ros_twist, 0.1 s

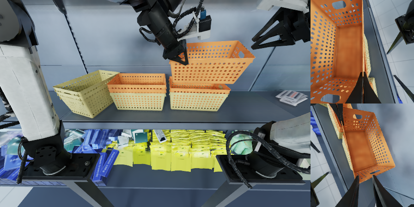R 210 -302 330, 67 41 -62, 74 -36 56, 30. L 248 -104 265, 21 -66 -72, -90 15 -40, 1. Camera -156 2 351, 83 2 -56, 1 -100 -1

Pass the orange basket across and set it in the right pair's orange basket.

right_twist: {linear: {x: 0.028, y: -0.135, z: -0.005}, angular: {x: -0.37, y: -0.15, z: -0.27}}
right_gripper: {position: 0.051}
left_twist: {linear: {x: 0.056, y: -0.063, z: 0.009}, angular: {x: 0.08, y: 0.60, z: 0.11}}
left_gripper: {position: 0.000}
